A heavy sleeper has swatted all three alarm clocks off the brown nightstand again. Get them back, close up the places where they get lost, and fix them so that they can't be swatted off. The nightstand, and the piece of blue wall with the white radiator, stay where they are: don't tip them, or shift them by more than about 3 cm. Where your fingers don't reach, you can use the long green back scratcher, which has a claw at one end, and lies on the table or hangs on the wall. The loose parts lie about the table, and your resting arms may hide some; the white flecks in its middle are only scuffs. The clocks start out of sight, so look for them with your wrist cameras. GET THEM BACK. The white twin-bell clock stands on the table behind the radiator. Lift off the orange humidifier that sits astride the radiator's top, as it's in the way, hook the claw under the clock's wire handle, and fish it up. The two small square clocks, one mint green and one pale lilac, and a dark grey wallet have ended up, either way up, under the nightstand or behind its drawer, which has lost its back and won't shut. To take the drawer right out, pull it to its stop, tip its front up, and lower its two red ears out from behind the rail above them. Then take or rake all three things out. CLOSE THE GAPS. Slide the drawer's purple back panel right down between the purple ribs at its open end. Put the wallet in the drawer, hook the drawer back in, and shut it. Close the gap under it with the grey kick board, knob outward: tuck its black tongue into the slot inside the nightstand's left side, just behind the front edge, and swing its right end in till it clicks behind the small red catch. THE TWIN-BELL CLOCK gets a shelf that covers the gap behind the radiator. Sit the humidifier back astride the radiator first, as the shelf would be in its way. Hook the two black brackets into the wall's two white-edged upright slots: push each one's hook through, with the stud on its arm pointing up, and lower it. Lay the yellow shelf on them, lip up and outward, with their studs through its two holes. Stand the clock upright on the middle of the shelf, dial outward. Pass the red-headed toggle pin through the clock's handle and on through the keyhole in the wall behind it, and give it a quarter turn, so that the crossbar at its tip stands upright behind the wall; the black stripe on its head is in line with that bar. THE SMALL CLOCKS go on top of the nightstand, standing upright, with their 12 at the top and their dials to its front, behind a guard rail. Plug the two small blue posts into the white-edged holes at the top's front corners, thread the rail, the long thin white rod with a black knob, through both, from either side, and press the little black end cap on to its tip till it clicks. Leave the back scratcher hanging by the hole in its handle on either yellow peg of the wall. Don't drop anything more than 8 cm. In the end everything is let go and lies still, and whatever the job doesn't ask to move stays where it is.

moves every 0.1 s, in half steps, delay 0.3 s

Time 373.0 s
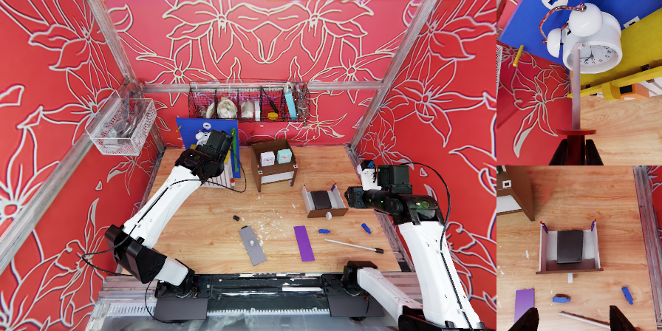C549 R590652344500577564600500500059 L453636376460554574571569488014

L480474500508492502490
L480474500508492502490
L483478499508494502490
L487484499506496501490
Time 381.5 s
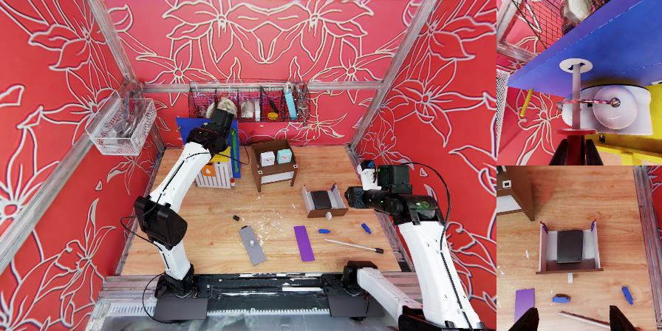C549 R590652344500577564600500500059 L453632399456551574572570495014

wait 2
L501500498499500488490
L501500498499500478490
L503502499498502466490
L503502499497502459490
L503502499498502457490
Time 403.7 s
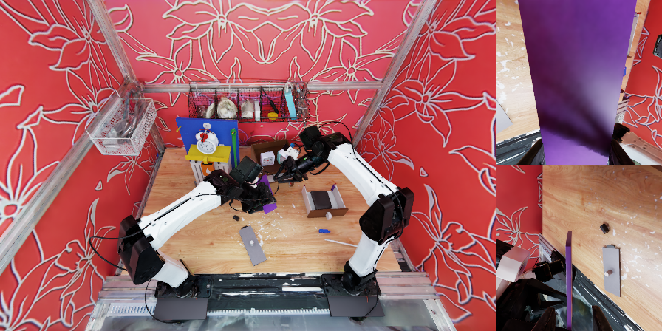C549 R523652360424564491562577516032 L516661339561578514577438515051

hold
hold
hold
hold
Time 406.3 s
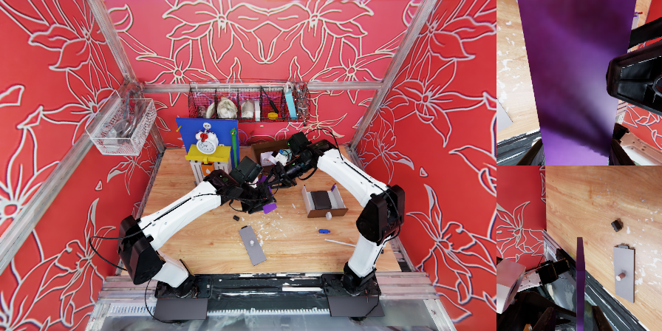C549 R513658357423562486560579513031 L515662339561578514577438515051

hold
hold
hold
R500498500499500502469
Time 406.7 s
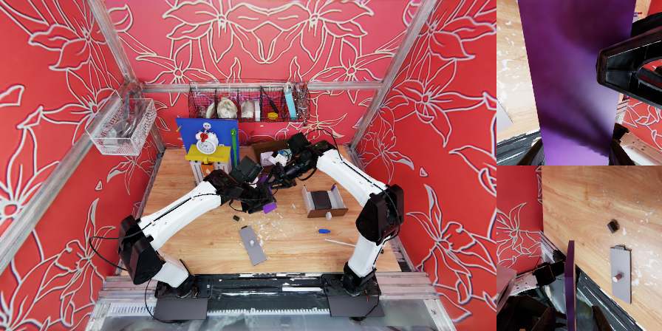C549 R513659358424563486562578513031 L515661339561578514577438515051

R500498500499500502469
R500498500499500502488
hold
hold
hold
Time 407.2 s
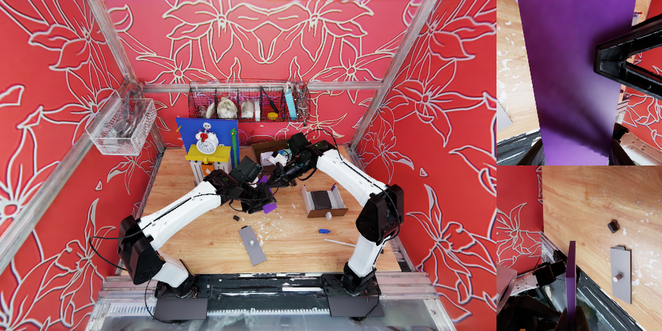C549 R513659358423563486561578513004 L515661339561578514577438515051

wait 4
L500500500502500501515
L500500500502500501515
L500500500500500500514
hold
hold
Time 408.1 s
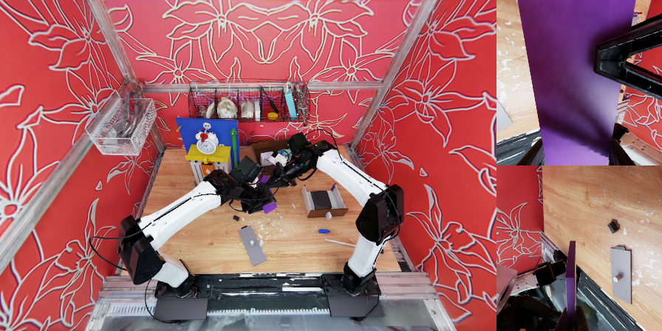C549 R513659358423563486561578513004 L515661339561578514577438515058

hold
L474464494511496490500
L446430488520492481500
L448432489519492483500
L465452490513496486500
L491494496
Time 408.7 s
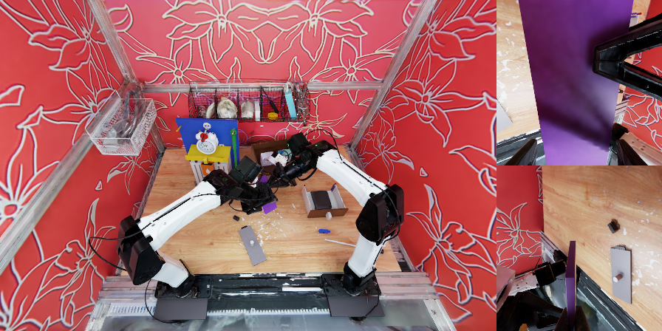C549 R513659358423563486561578513005 L514660339562577515576437515065

L500518500
L500516500
L498514499
L498510499
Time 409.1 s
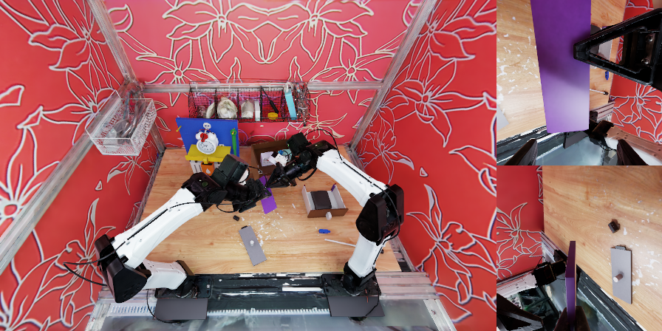C549 R513659358423562486561578513005 L509651338567571524570430512065

L499506497
hold
hold
hold
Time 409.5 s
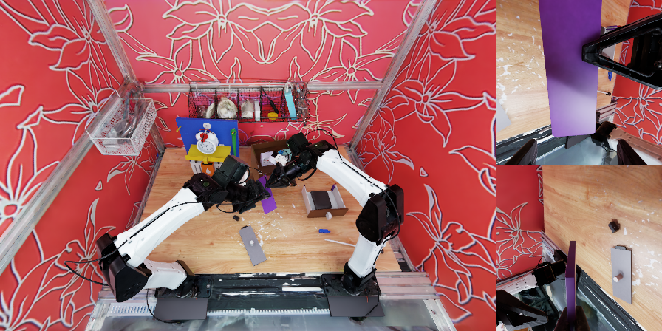C549 R513659358423562486561578513005 L509653338566572523571431513065

hold
hold
R517510515495514491496
R536520528488526483496
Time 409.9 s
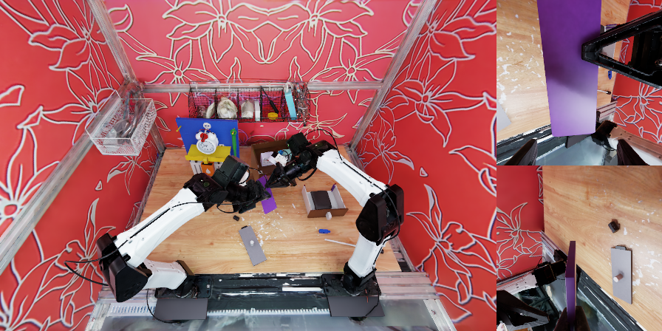C549 R513659358423562486561578513005 L509653338566571522571430512065

R552530540483538474496 L502518496502510514495
R566538547480544468496 L504538495505520527495
R570542544478546467496 L503554493506528538494
R571542542476546467496 L502560490508532544500
R572540540478548467496 L498554486511536543500
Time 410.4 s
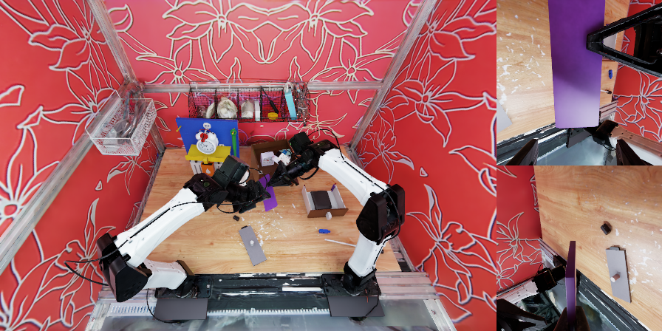C549 R516660360424565489564576505005 L509653338566572522571431511063

R574538541478548467496 L495550487509538542500
R574532539481548469496 L493550488509538542500
R577532538481548469496 L493550488507538541500
R578528537481548469496 L489550481505540542494
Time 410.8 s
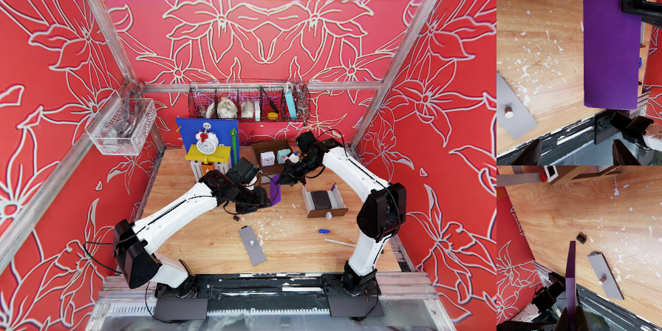C549 R527666367433574497573565480005 L510663337554583513584446497058

R581526536481548469496 L486548482503540541494
R581524534483548470496 L486546482504542539495
R585522531483550470496 L484546482501542540500
R587520527483550470496 L483544479501544540500
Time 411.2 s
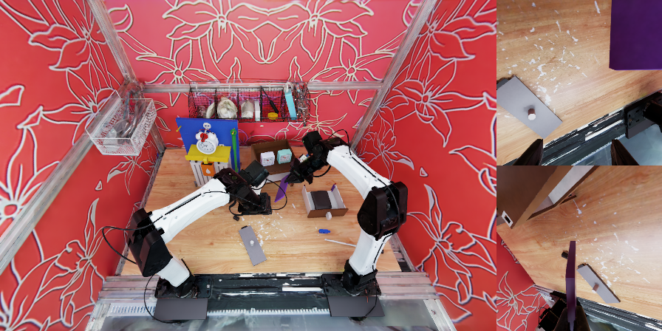C549 R537671372443582503574553458005 L510671335541591506590461479054

R587520527483550470496 L481542480499544539500
R589520526485550471496 L477542478499544539500
R591520523486550469496 L475540477497544539500
R592518521486550469496 L475540477496546538495
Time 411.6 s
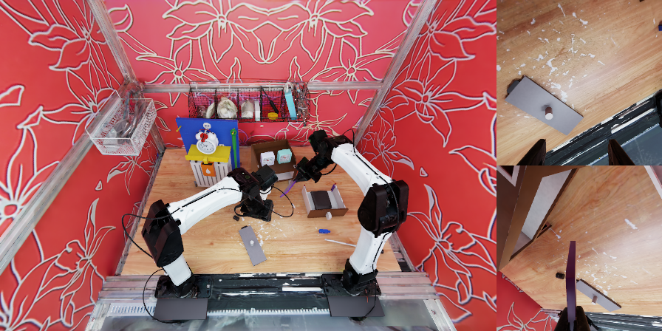C549 R548674376454588507567540437005 L510678334526596500588476460051

R593516519486550469496 L475538477496546538495
R593514517486550469496 L473538478493548539500
R597514515486552469496 L468536478492548540500
R598514513486552469496 L465534479490550540500
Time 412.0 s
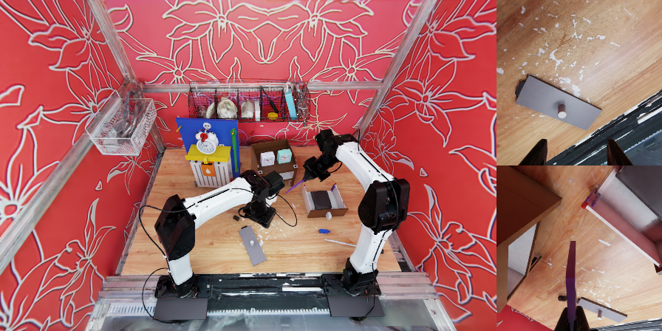C549 R559678379465593509555528421005 L509685331512599494580487442047

R598512513486552469496 L464534479490552540500
R601512514487552467496 L470534479489550537500
R602512517487554465496 L477536483490548535500
R580508509491540472496 L479524488494534528500
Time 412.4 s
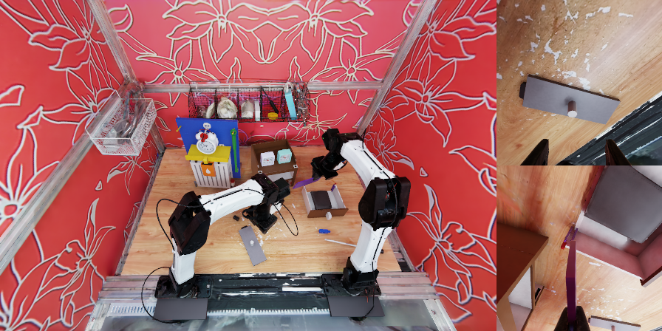C549 R569680382475596510539519410005 L508691330498600491568495427046

R566512515494532475496 L476522484493526525500
R554514521497524479496 L473520483491520524500
R553516529498522481496 L472524480491518524500
R551516528498520481496 L473526478490514526500
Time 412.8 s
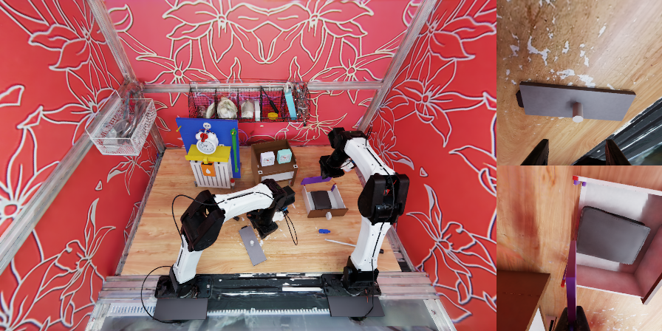C549 R582683385489599509518510402005 L506697328483598489550499413046

R545510526499518484496 L473522478491512524500
R537510515499514484496 L472514480492508523500
R531510505498510486496 L473508483495506520500
R528512498497508488496 L473504483495504520500
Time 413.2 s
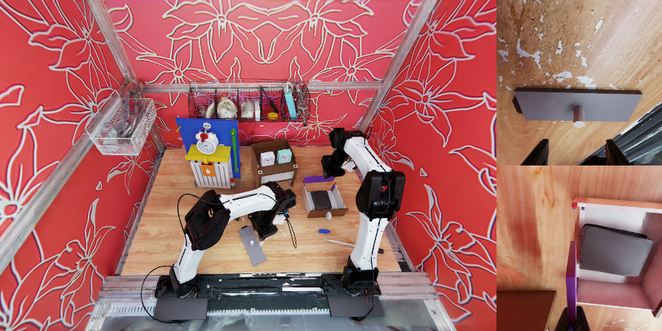C549 R586686389493600507510508401005 L506701327479597488543498410046

R527518495494506489496 L473502483495504520500
R527524490493506488496 L473502483494504517500
R525524490493506488496 L473502483494504517500
R525520490493504488496 L475502486495502515500
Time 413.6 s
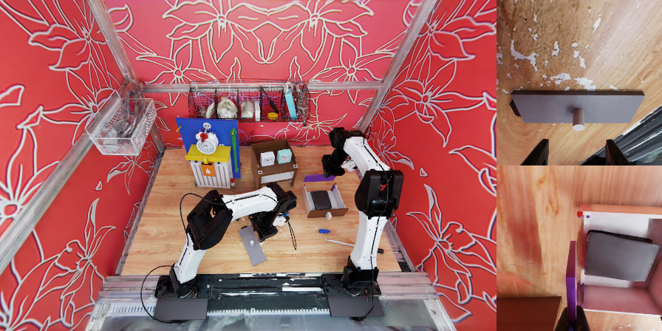C549 R588687390495600508507508401005 L506702327477597488542499409046

R525514494494504489496 L481500489496502514500
R525512494494504489496 L486500493498500510500
R523510493494504489496 L493498497
R524510491494504489496
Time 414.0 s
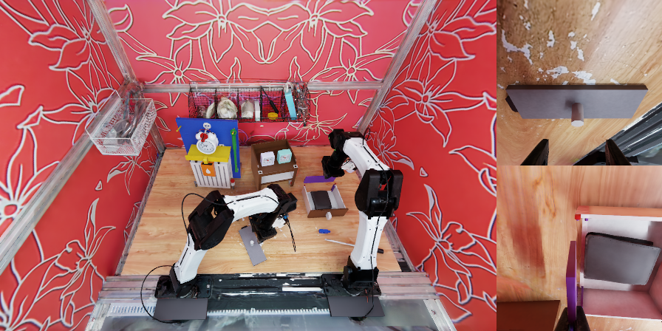C549 R588689390495600507507507400005 L504702326472595487540499409046

R521508492495504491496 L504496502
R515506492496504494496 L505498503
R508504493497502496496 L505498503
R503502495 L505498503
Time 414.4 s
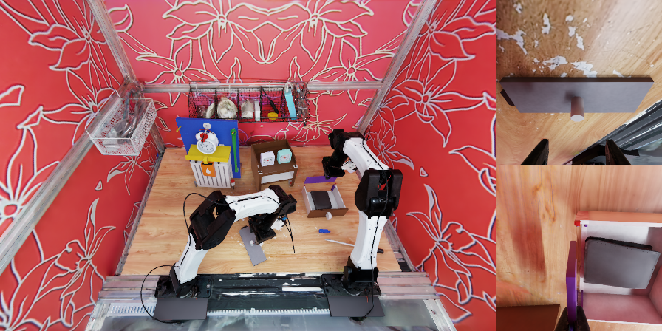C549 R589690390497600506506507400005 L502702325468594486540500408046

L505498503
L505498503
L505498503
hold
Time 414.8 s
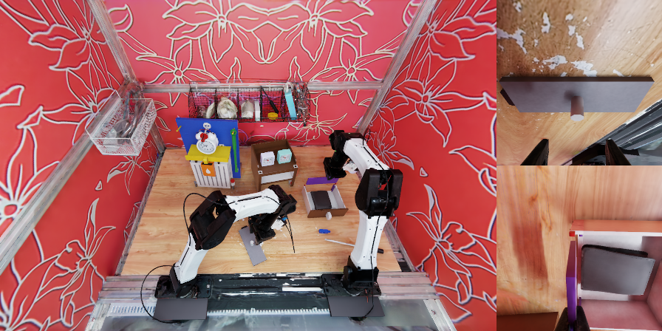C549 R591690389500600505505505400005 L502702325468594486540500408046

hold
hold
hold
hold
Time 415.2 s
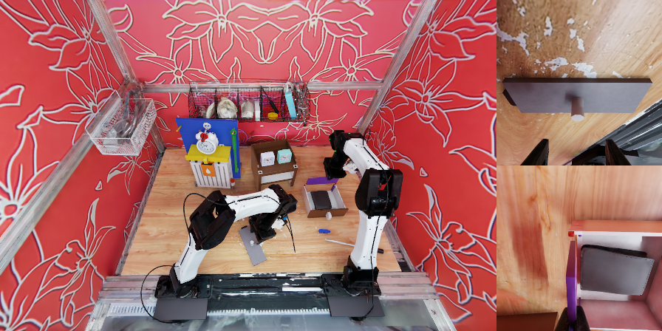C549 R591690389500600505505505400005 L502702325469594486540500408046

hold
R495504502498500499496
R492510503
R494516504496500500496
R496520505
R495522506496500500496
R497518507496500500496
R497518507
R496516509497500501496
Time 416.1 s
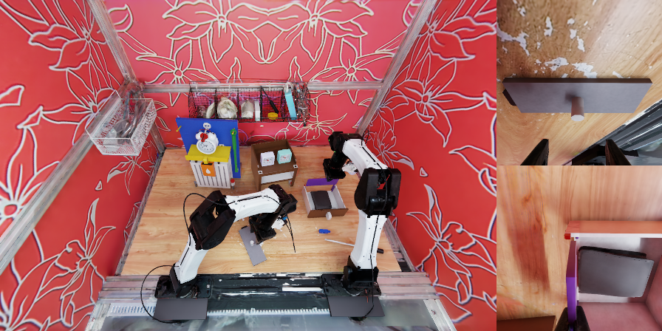C549 R591693389500600502504502400005 L502702325469594486540500408046

R495512511498498499496
R497518512
R496518509
R496516509
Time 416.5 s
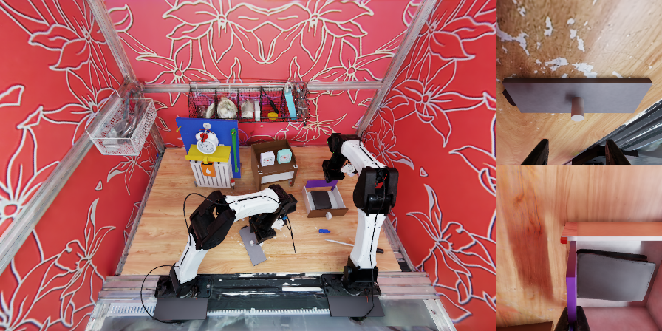C549 R591695389500600500504500400005 L502702325469594486540500408046

R496516509
R496516509
R498516510
R496516509
R496516509
R497516507
R497516507
R497516507
R497516507
R497516507
R497516505
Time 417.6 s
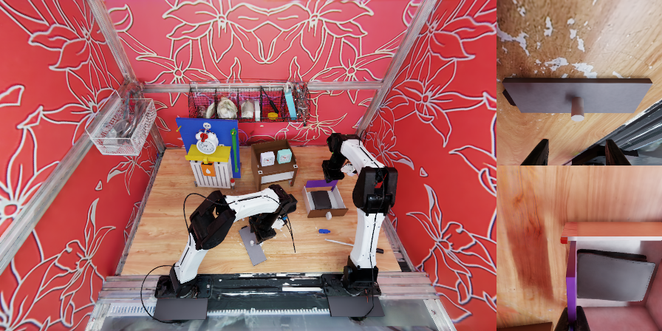C549 R591695389500600499504499400005 L502702325469594486540500408046

R497516505
R497516505
R497516505
R497516505
R496502505502500501496
R496488503504500500496
R497476501509500500496
R496462500511500501496
R497462501511500501496
R497464501511500501496
R497464501511500501496
R497464501511500501496
R497464501511500501496
R497464501511500501496
R497466501511500501496
R498472499509500500496
R499486497
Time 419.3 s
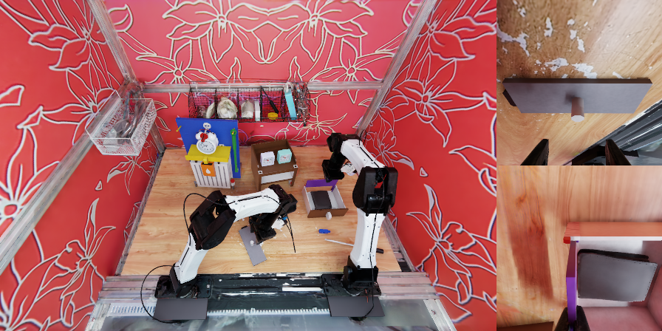C549 R591695389500600500504500400005 L502702325469594486540500408046

hold
R499506497
R500506500
R500504500
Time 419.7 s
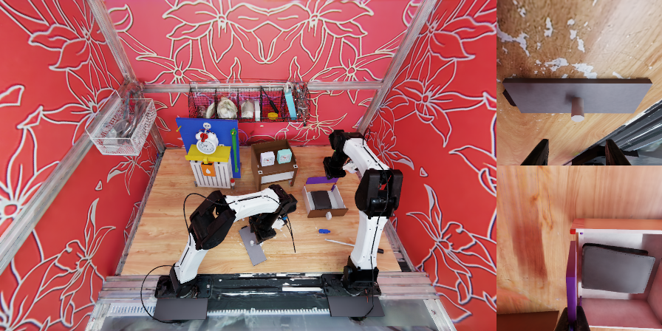C549 R591690390500600506505506400005 L502702325469594486540500408046

R500504500
R500504500
R500504500
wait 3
R502510501496500500496
R504516500496502500496
R504522502493502501496
R505526503491502500496
R505530503491502500496
R505526503493502501496
R505520504494502499496
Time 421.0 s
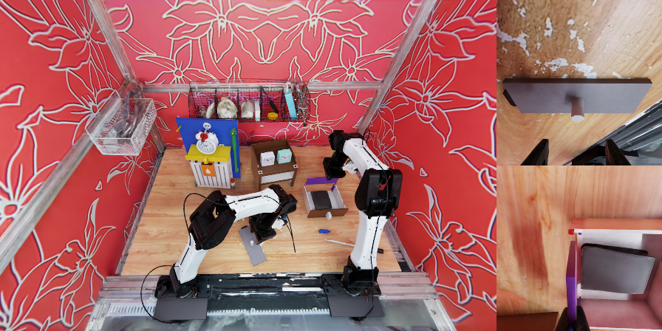C549 R591691389500600505504505400005 L502702325469594486540500408046

R505520504494502499496
R504524506494502499496
R506522507
R506520507
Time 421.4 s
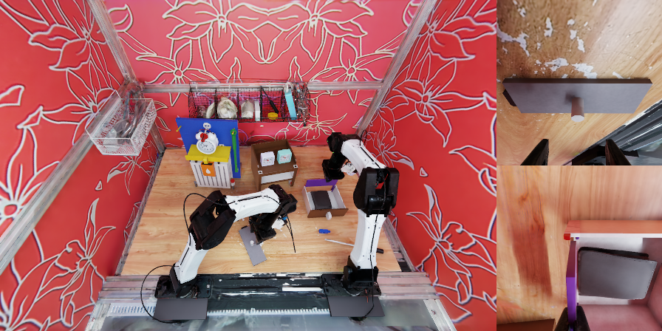C549 R591694389500600501504501400005 L502702325469594486540500408046

R506520507
R506520507
R506520507
R504520506
R503520504
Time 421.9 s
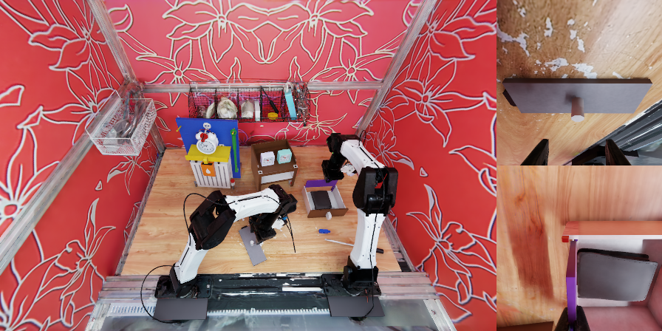C549 R591695389500600500504500400005 L502702325469594486540500408046

R501518503
R501518503
R501518503
R502518501
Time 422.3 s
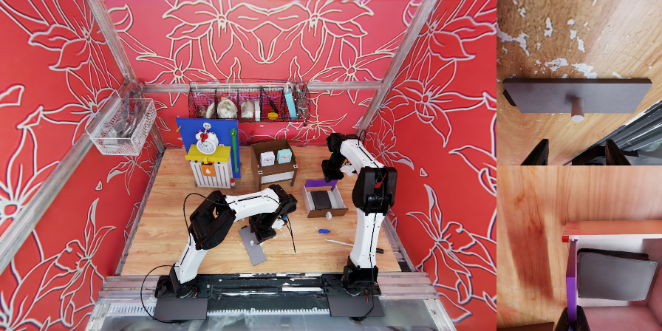C549 R591695389500600499503499400005 L502702325469594486540500408046

R501518503
R502518501
R502518501
R501518503
R501518503
R502504501499498502496
R501490498502498501496
R502478496506498501496
R502464496511500501496
R502466496511500501496
R502466496508500502496
R501466498508498502496
R501466498508498502496
R502466496508498502496
R502466496508500502496
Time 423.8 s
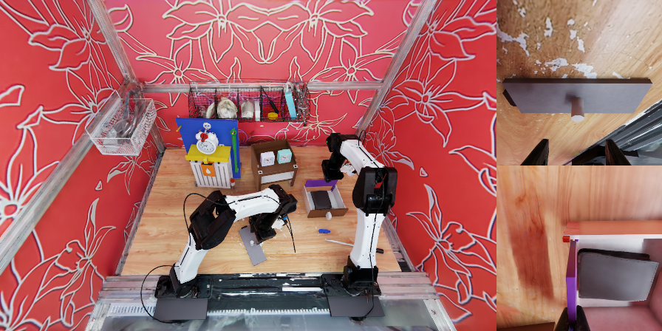C549 R591695389500600500503500400005 L502702325469594486540500408046

R502466496508500502496
R502472496506500501496
R500486496
R500500496
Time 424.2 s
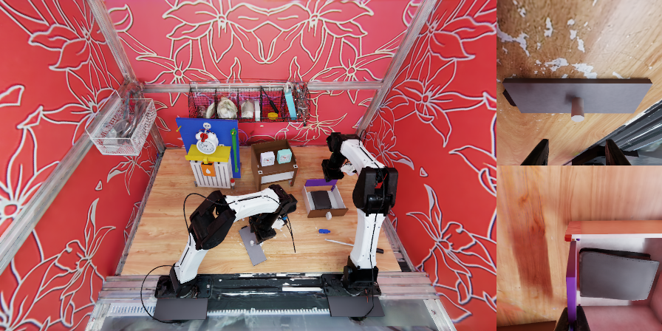C549 R591694390500600502503502400005 L502702325469594486540500408046

R498506495
R500506496
R500506496
R499506497
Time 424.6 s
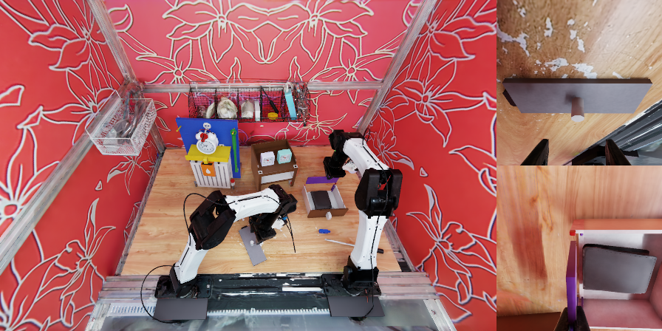C549 R591690390500600505503505400005 L502702325469594486540500408046

R499506497
R500506500
R500506500
hold
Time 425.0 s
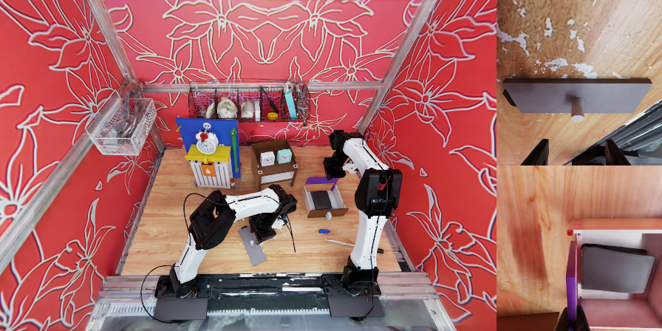C549 R591690389500600505503505400005 L502702325469594486540500408046

R500504500
R501512503497498501496
R502518505496496500496
R502524505494498499496
R502530505494498499496
R502522505
R501518507496500500496
R503520508
R503520508
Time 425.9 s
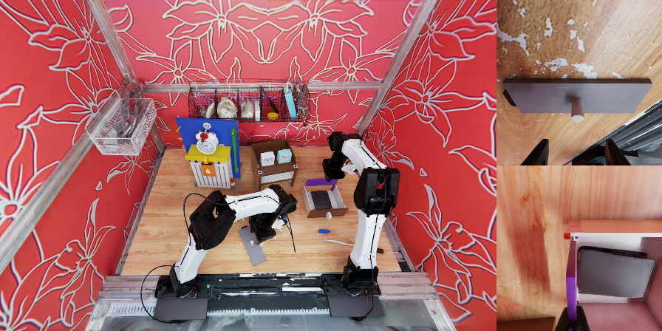C549 R591693389500600502504502400005 L502702325469594486540500408046

R502520510496500500496
R502520510
R502520510
R502520510
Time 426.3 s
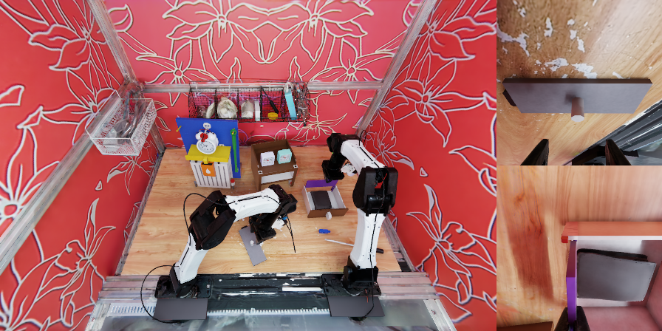C549 R591695389500600500505500400005 L502702325469594486540500408046

R502520510
R502520510
R502520510
R501520507
R502520505
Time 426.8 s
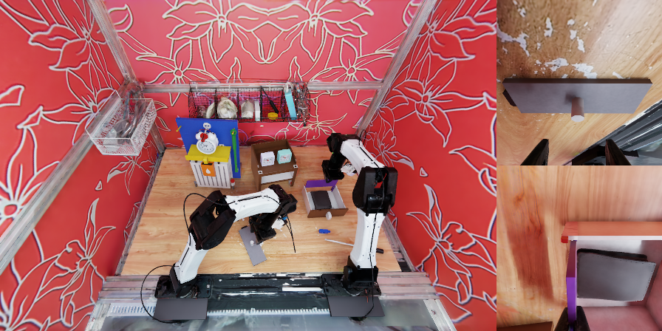C549 R591695389500600499505499400005 L502702325469594486540500408046

R502520505
R502520505
R502520505
R502520505
R502520505
R502520505
R502520505
R502520505
R502506505500500500496
R501492503504500500496
R502478501509500500496
R502466501512500499496
R502466501512500499496
R502466501511500501496
R502466501511500501496
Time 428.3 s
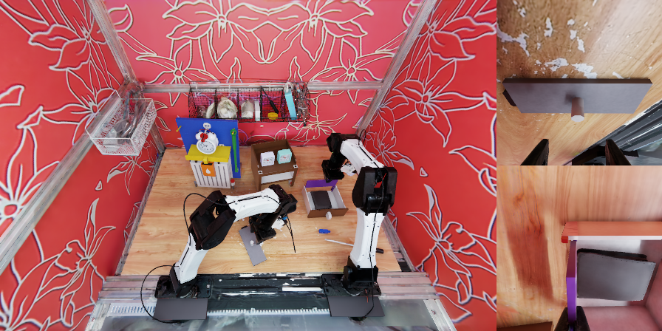C549 R591695389500600499505499400005 L502702325469594486540500408046

R502466501511500501496
R502468501511500501496
R502468501510502498496
R500468500509502500496
R500472500507500499496
R500482500
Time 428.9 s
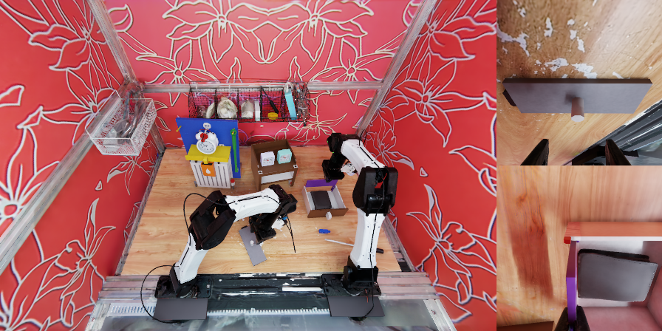C549 R591695389499600500505500400005 L502702325469594486540500408046

R501496498
hold
R501504498
hold
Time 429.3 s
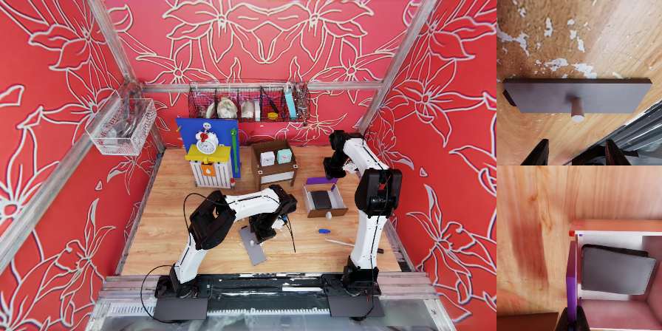C549 R591691390499600505505505400005 L502702325469594486540500408046

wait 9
R499510502498502499496
R498518504496502500496
R498524504494502499496
R498528504493502501496
R497522505
R497516505
R497516507497502501496
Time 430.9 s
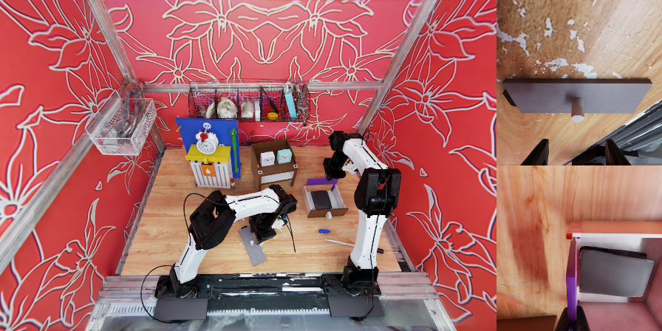C549 R591692389500600503505503400005 L502702325469594486540500408046

R497516507
R497522507496502500496
R498522508
R498520508
